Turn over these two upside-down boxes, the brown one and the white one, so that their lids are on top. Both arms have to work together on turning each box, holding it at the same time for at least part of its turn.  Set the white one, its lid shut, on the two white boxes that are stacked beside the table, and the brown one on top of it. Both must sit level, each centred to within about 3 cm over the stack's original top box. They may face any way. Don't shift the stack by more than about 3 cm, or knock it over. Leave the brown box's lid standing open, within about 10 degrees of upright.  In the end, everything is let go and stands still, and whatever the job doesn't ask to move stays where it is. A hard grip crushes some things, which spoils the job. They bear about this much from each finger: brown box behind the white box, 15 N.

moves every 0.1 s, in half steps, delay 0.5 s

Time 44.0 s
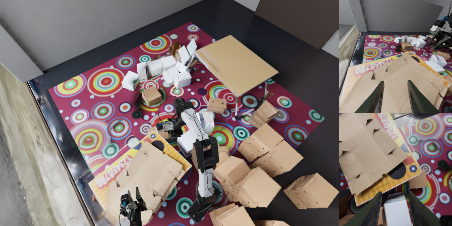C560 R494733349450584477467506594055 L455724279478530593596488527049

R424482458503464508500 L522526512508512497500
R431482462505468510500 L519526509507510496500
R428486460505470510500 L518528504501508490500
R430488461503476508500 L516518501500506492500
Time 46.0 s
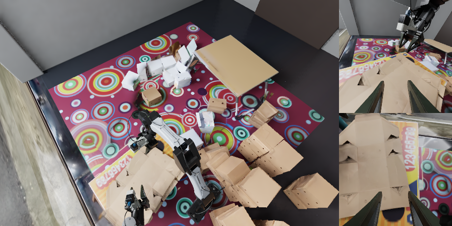C560 R462738330463584460428501569055 L459732283487521597597484517049

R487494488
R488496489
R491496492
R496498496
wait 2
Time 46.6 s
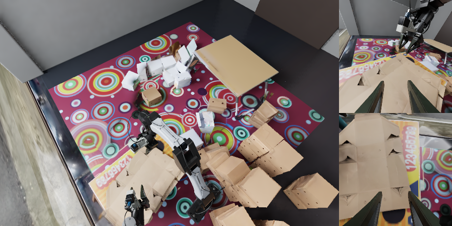C560 R462739329463583459428502570055 L459732283487521597597484517049

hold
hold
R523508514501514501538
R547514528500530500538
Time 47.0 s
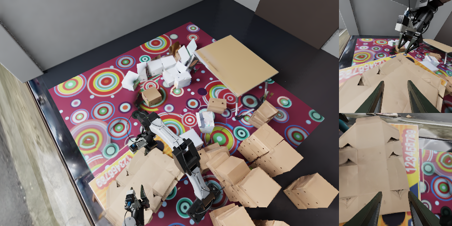C560 R461738328461582458428502570055 L459732283487521597597484517049

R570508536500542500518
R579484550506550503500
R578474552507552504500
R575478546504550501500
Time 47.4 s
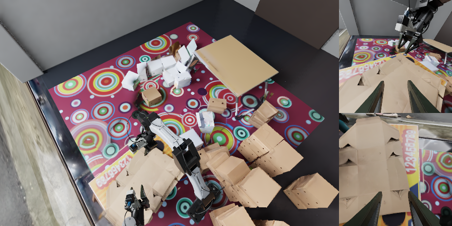C560 R461739328461582458428502570064 L459732283487521597597484517049

R575488546503550500500
R575492546503550500500
R576492547503552500500
R579492547503552500500
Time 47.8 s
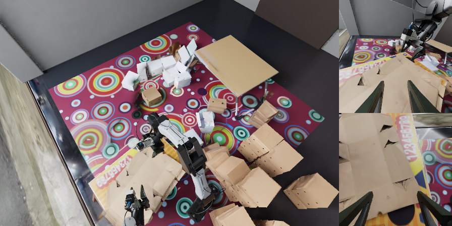C560 R470747333454582465443503582092 L459732283487521597597484517049

R579492547504552498500
R579494547504552498500
R581494549504552498500
R582496550504552498500
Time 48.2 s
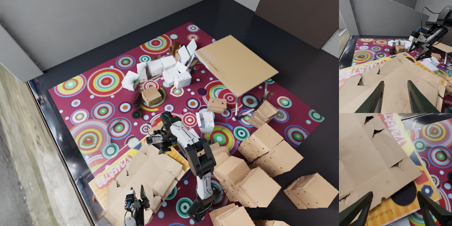C560 R481749339447582478466503594092 L459732283487521597597484517049

R583496549504552496500
R583496549504552496500
R583496549504552496500
R586498549504552496500
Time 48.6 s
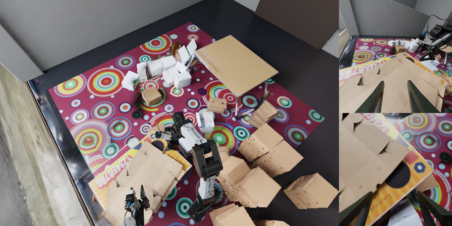C560 R493752346443582492492503600092 L459732283487521597597484517049

R586498549504552496500
R586498549504552496500
R586498549503554494500
R588500547501554496500
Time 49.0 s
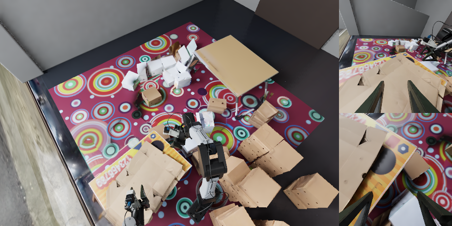C560 R504756353443582507518504598092 L459732283487521597597484517049

R590502547501554496500
R592508546500554494500
R592514543498556496500
R592522543496556496500
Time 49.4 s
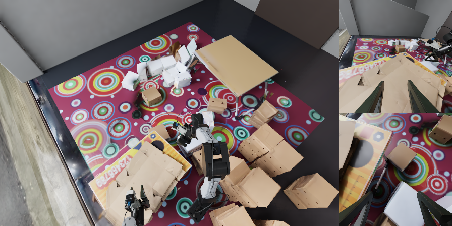C560 R516759360447582522542503591092 L459732283487521597597484517049

R593528538493556496500
R596530538493556496500
R597524543496556496500
R597520545497558494500
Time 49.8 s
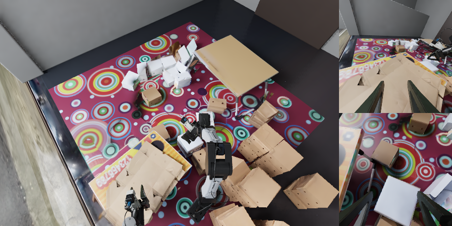C560 R527760368454581537564501577092 L459732283487521597597484517049

R599516550500558494500
R601510557501558493500
R599504558503554494500
R591498556504550493500
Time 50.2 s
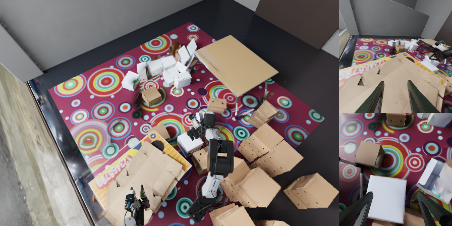C560 R539764374465582545581503559092 L459732283487521597597484517049

R581492549504544493500
R563488538504532493500
R559486537507528493500
R558486535507526493500
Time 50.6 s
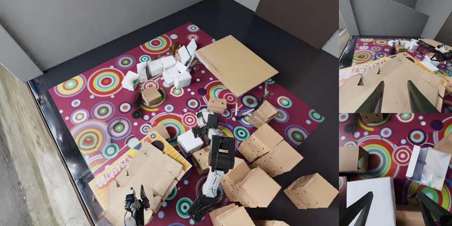C560 R550770379477583550593504536092 L459732283487521597597484517049

R558486535507524493500
R555486532505522491500
R552484533505520491500
R552482533507520493500
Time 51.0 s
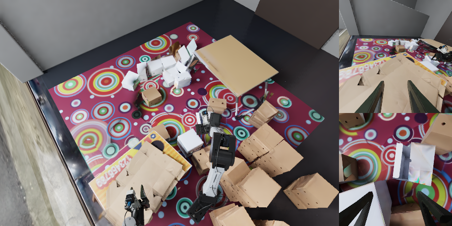C560 R557772383486584552598504520092 L459732283487521597597484517049

R550482531507520493500
R552484530507518493500
R545482528505516491500
R539480526505512491500
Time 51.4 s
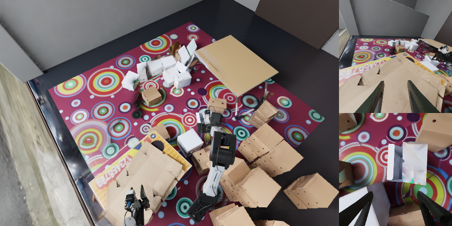C560 R560774385490584553599504512092 L459732283487521597597484517049

R536478523505510491500
R533480520505508491500
R532482519505508491500
R532482519505508491500
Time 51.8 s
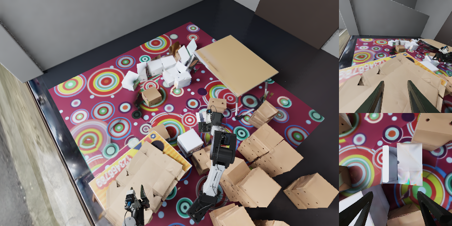C560 R563774387493584553600504506092 L459732283487521597597484517049

R527484515504506493500
R520490508504504496500
R509496503
hold
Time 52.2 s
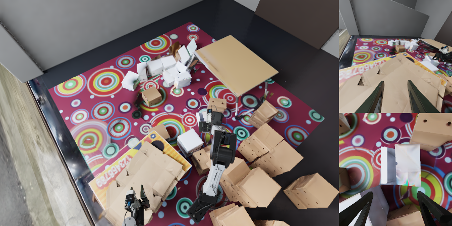C560 R564774388494584554600504505092 L459732283487521597597484517049

hold
hold
hold
hold
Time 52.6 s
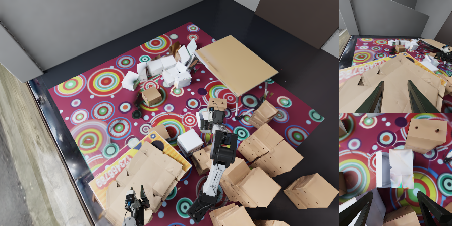C560 R567772390498583556600501502092 L459732283487521597597484517049

hold
R506510505497494509500
R515520514499488516500
R522526523499482521500
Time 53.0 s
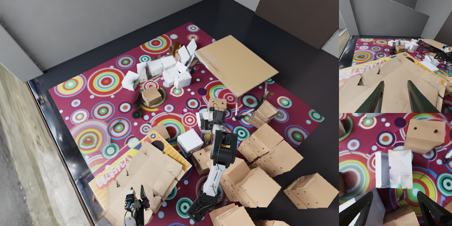C560 R568772390499583556600500502092 L459732283487521597597484517049

R518526525498478526500
R509522528501474528500
R505516532504472528500
R497516530506476520500
R489518526507482513500
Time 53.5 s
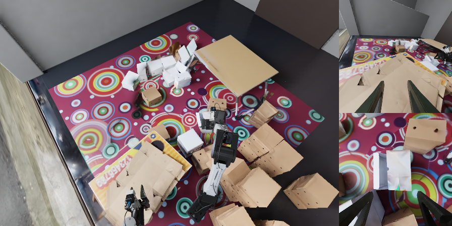C560 R570774391495583556600504502092 L459732283487521597597484517049

R484518520506488508500
R484518523504490507500
R485516524504492504500
R484516523503492503500
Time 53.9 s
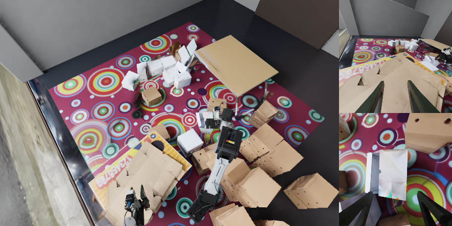C560 R575779395481583553598516509092 L459732283487521597597484517049

R476510519503492503500
R468506516503492503500
R462502514503494503500
R459502511503494503500
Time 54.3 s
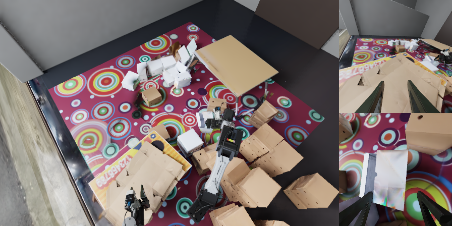C560 R576783397477581553597520512092 L459732283487521597597484517049

R466506507
R473512502497500500500
R480520503497504494500
R483528506497508489500
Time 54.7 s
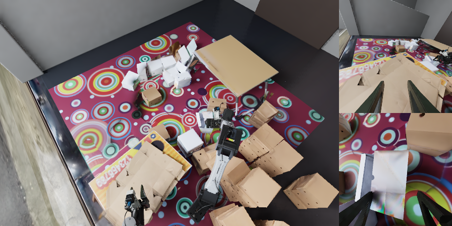C560 R575785399476581554597519513092 L459732283487521597597484517049

R483530498494508492500
R486540489490510490500
R491542489490510490500
R493542490490512488500
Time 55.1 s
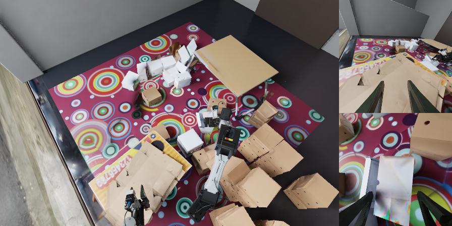C560 R573784402477580556597518515092 L459732283487521597597484517049

R488538489491508492500
R488536489493510490500
R490538490491510489500
R490538488490510490500
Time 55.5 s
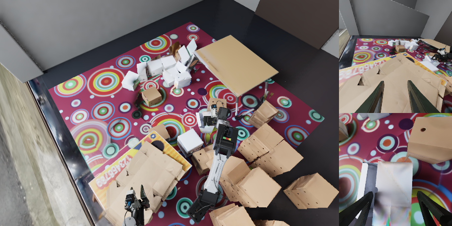C560 R573784405485580558599511511092 L459732283487521597597484517049

R488534486491506495500
R488526489494504497500
R488522489494502500500
R485524486493500502500
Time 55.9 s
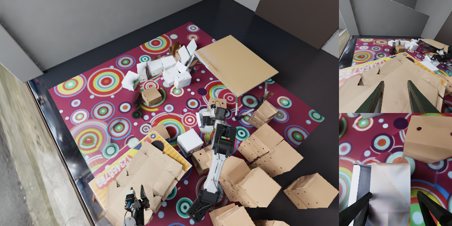C560 R574786406493581559600504506092 L459732283487521597597484517049

R484524485493500502500
R485520486493500502500
R488514489
R494506495
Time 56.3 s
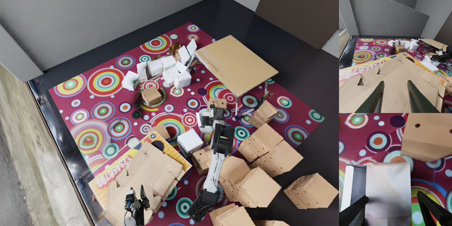C560 R574788406498581558600500503092 L459732283487521597597484517049

R498502496
hold
hold
R501500499500500500495
